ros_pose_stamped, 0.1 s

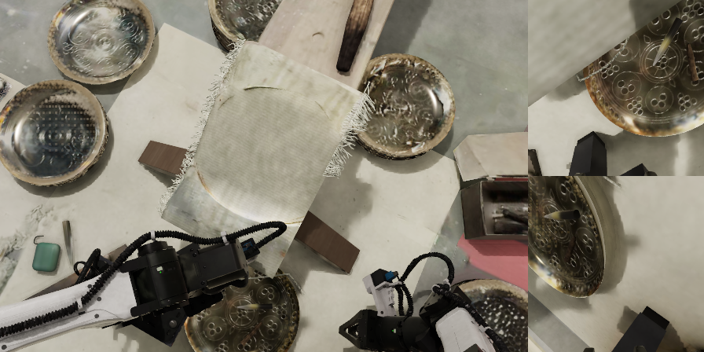R 141 -193 135, -34 51 -79, 17 -79 -59, 22. L 101 91 233, 4 -11 -99, -56 -83 7, 32. Camera 155 2 1039, 20 10 -98, 47 -88 0
right_pose: {position: {x: 0.1410, y: -0.1929, z: 0.1346}, orientation: {x: -0.936, y: -0.134, z: 0.138, w: 0.293}}
right_gripper: {position: 0.0217}
left_pose: {position: {x: 0.1015, y: 0.0911, z: 0.2327}, orientation: {x: 0.956, y: -0.289, z: 0.035, w: 0.045}}
left_gripper: {position: 0.0316}

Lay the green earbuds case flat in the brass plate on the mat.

right_pose: {position: {x: 0.1408, y: -0.1929, z: 0.1347}, orientation: {x: -0.936, y: -0.135, z: 0.139, w: 0.293}}
right_gripper: {position: 0.0224}
left_pose: {position: {x: 0.0984, y: 0.1356, z: 0.2530}, orientation: {x: 0.977, y: -0.207, z: -0.020, w: 0.041}}
left_gripper: {position: 0.0397}
